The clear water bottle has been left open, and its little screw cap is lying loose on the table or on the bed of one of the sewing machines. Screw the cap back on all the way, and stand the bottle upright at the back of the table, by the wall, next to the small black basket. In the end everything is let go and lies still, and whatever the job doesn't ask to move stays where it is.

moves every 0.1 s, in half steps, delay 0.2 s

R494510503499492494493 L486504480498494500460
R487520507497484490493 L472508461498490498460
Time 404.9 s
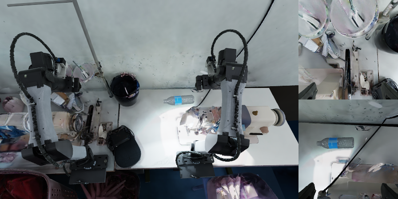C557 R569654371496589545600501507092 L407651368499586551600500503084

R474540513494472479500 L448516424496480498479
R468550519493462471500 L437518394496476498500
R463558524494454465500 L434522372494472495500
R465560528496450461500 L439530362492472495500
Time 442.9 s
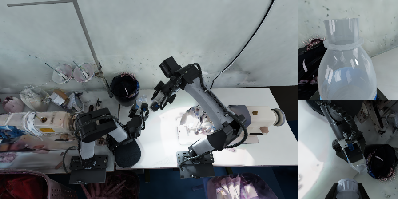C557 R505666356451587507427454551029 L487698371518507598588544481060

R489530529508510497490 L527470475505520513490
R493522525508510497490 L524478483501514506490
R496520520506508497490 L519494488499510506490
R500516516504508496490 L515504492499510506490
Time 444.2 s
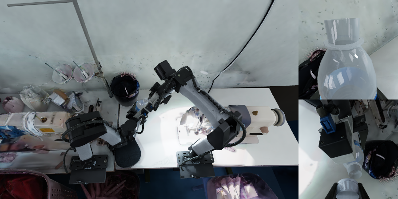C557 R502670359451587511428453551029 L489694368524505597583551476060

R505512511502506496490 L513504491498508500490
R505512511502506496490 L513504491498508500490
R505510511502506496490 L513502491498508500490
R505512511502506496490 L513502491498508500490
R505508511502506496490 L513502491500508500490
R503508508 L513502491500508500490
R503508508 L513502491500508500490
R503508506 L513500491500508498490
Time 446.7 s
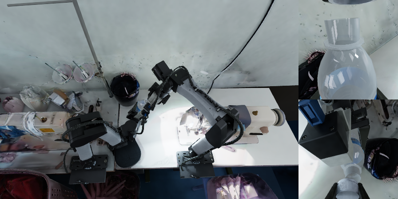C557 R500674362456589510426457552029 L490693367527505596582550474060

R500496500 L500506500
R500496500 L500506500
R500496500 L500506500
R500496500 L500506500
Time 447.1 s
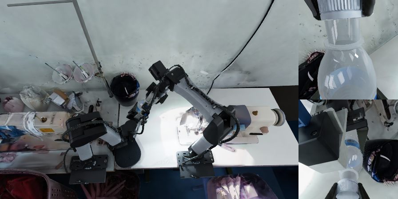C557 R499674362456589510426458553029 L490694367527505596582551474060

R500496500 L500506500
R500496500 L500506500
R500496500 L500504500
R500496498
R500496500
R500496500
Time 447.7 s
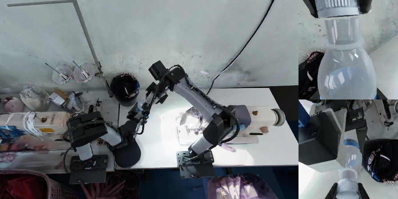C557 R499674362456589511426458553029 L490694367527505596582551474060

R500496500
R500496500
R500496500
R500496498
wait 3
R502498498
R502500498
hold
R502502500
R500506500
R496510500
R494516501
R492522501
R494526503
R492524503
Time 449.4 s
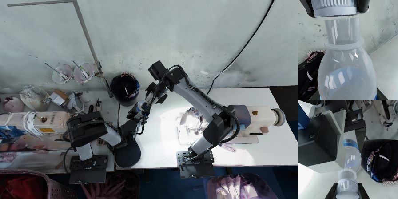C557 R499675362456589510426458553029 L490694367527505596582550474060

R492520503494512503490
R492520503487524505490
R494518503469560509490
R492518503454590513490
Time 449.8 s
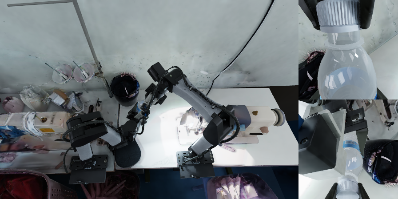C557 R498676362456589511429458556029 L490694367527506596582551474060

R492518503442614516490
R492518503436624517490
R492516503432630518490 L502496500
R492516503432634518490 L502494498
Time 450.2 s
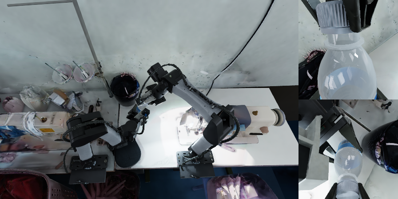C557 R498677362457589511466472590029 L490695367527506596582551474060

R492518503430634518490 L502496500
R491518505430636518490
R491520505430636518490
R491518505432636518490
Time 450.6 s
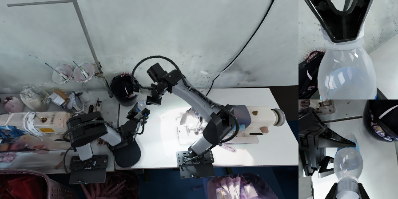C557 R497677362457590510530504595029 L490694367527506596582551474060

R491518505432636518490
R489522505431636520490
R489522505429636520490
R489524505429638520490 L500494500
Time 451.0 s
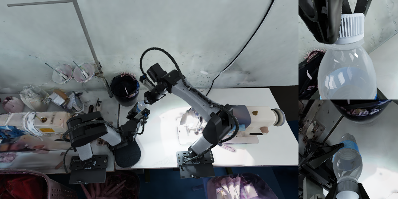C557 R497678363457590510582535544029 L490695367527506596582551473060

R491518507429642520490 L500490500
R491518507429642520490 L500490500
R500500500500500500490 L500488500
R500500500500500500490 L496484504
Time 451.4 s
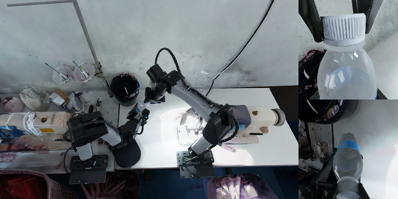C557 R498679362457590508590543492030 L491696366530508595582550470060

R500500502504492500490 L496484504504496500490
L498488502
R502504502 L498488502
R502504502496510500490 L498488502
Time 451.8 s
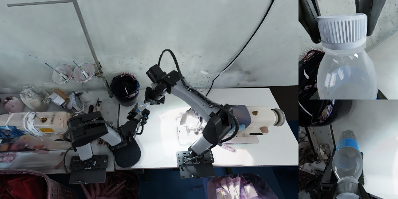C557 R497679361457590508589544491029 L491696367529507595582550471060

R502502502492520501490 L498488502
R502502502492520501490 L498488502
R502502502494516501490 L498488502
R502502502494514501520 L498488502
R502502502494514501520 L498488502
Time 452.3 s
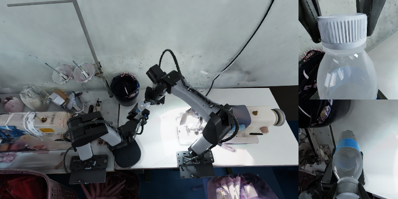C557 R497679361457590508589544487032 L491696367529507595582550471060

R500502502496510502514 L498488502
R500502504
R500502504 L498506502
R500502504 L498508500
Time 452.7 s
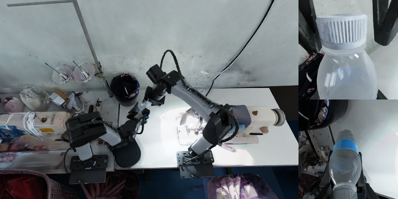C557 R498679361457590508588543482048 L491693367529505596582550473060

R510480501 L498508500
R520458498 L498510500
R547428495 L498510500
R567408491 L498510500
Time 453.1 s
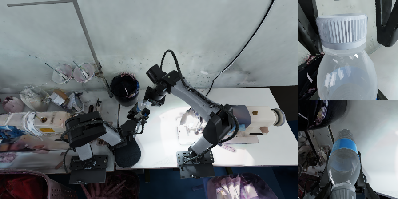C557 R498676361457590507588543481048 L491693367529505596582550473060

R611414480 L501508510496494496490
R639424465 L505508523495488491490
R640450457498492498500 L513510546494478481490
R620470455498488498500 L517522564491470475490
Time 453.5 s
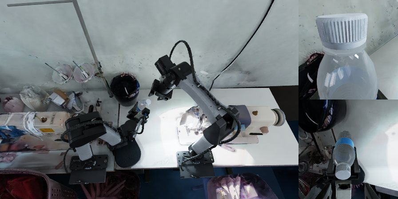C557 R512664362457590510587544478048 L492691368527503596584549474060

R583488461498486500500 L527530596488462466490
R560498468500486502500 L531528618485454458490
R533500476502486502500 L531532638485450454490
R514502481502488502500 L522548645485450454490
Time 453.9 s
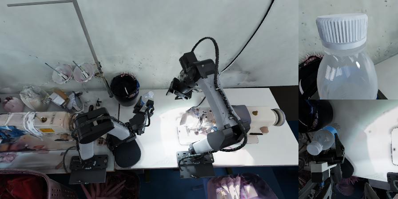C557 R529660358458590510587543477048 L499688381512501599594531488060

R504500486500490502500 L506578621484456464490
R501502490500492504500 L497600594483462472490
R501500492500494504500 L490608551486474484490
R499500494 L489602525487482492490
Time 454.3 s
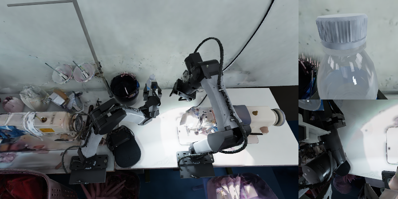C557 R531660357458590508588543480048 L504690404488503599599504512060

R500500496 L487588509490488499490
L487574507492492499490
L489556505494494501490
L489546505494496501490
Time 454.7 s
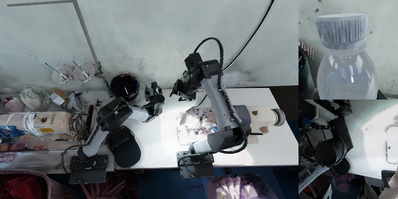C557 R530660356458590508588543481048 L504698405483507598599501517060

L491540505496496502490
L491538505496496504490
L491538505496496504490
L491540505496496504490
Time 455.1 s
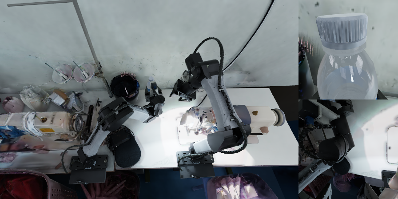C557 R531660356457590507588544481048 L504699406483507598599500517059

L491540505496498504490
L491540505496498504490
L491540505496498504490
L491540505493498505490
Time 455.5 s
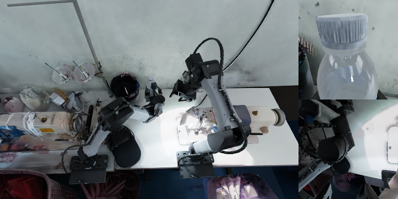C557 R531660356456590507588544482048 L504699406483507598599500517059

L491540505493498505490
L492536503496498504490
L494530503
L494530501
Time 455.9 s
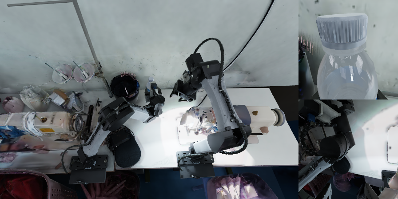C557 R531660356456590507588544482048 L503700406483507598598501517059

L494528501
L494526501
L494526501
L494526501
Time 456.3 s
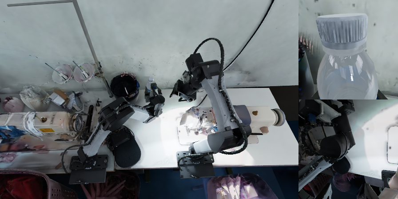C557 R531660356456590507588544482048 L503700406482507598598501517059

L494524501
L494516501
L496516502
L496516502496500504490
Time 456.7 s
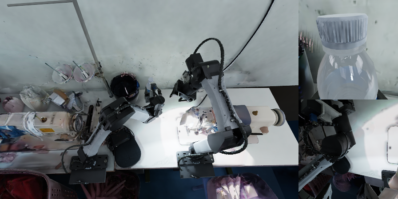C557 R531660356456590507588544482048 L503702406482507598598500518059

L496516500496500504490
L496516500495500506490
L496516500495500506490
L498516500495500506490
L498508500498500504490
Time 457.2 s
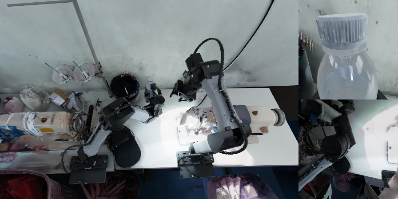C557 R531660356456590507588544482048 L503702406482507598598500518059

L500500500500500500490
L500500500500500500524
L500500500500500500524
L500500500500500500516
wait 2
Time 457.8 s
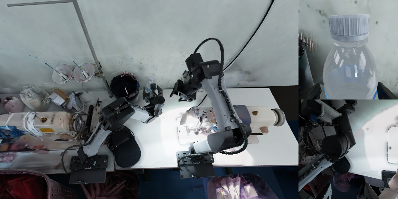C557 R531660356456590507588544482048 L503702406482507598598500518082

hold
L505494476
L509486453
L509478441494500501500
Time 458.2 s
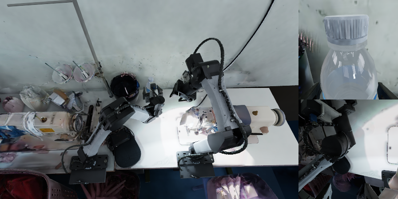C557 R531660356456590507588544482048 L503702405481507598598500519082

L511466435490500499500
L508446445486500496500
L499440456484498496500
L494454463482496498500
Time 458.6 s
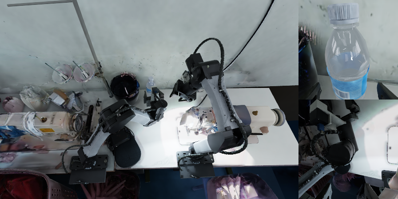C557 R531660356456590507588544482048 L506701398483511598598501517082

L496468467482496500500
L495476469484498502500
L493476473488498503500
L492474479492500501500
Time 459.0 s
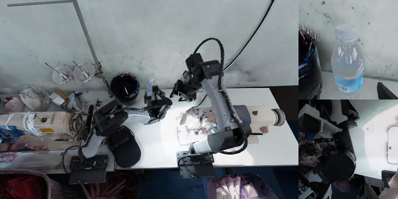C557 R531660356456590507588544482048 L506697394482519596598501518082

L496470485
L499466488
L503466490
L503464490
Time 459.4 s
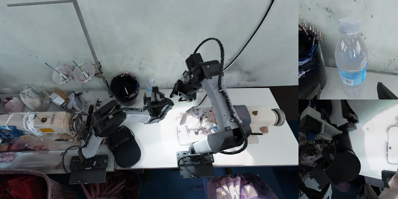C557 R531660356456590507588544482048 L504698393480523595598504519082

L505462492
L505462492
L505462492
L505462492
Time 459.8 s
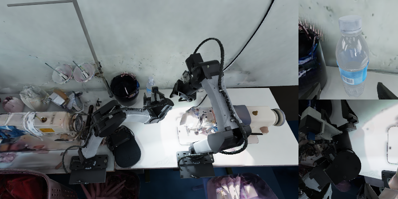C557 R531660356456590507588544482048 L504699392480523595598505520082

L505462492
L505462492
L505462492
L505466492
L505478494
L502494498
hold
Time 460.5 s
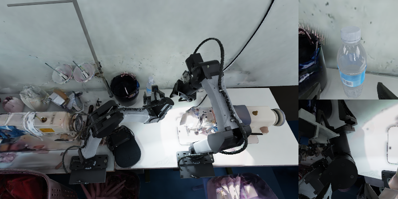C557 R531660356456590507588544482048 L505693392482522596598501519082

L500504500
L500504500
L500504500
hold
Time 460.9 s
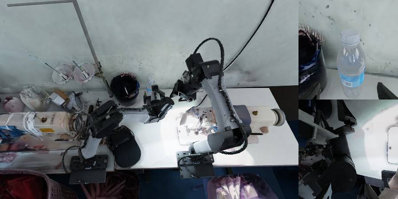C557 R531660356456590507588544482048 L505693392481522596598502519082

hold
hold
hold
hold
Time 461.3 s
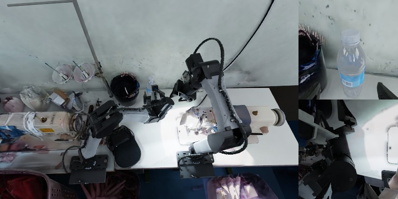C557 R531660356456590507588544482048 L505694391481522596598502519082

hold
hold
hold
hold
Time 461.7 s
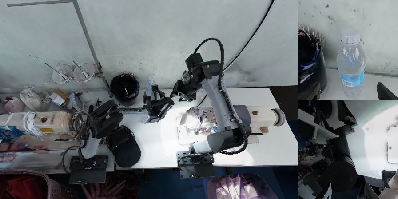C557 R531660356456590507588544482048 L505694391482522596598502518082

hold
hold
hold
hold
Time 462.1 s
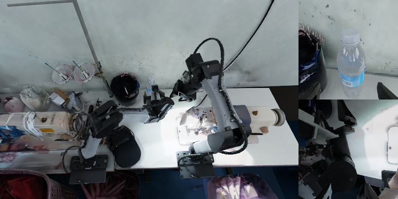C557 R531660356456590507588544482048 L505694391482522596598502518082

done
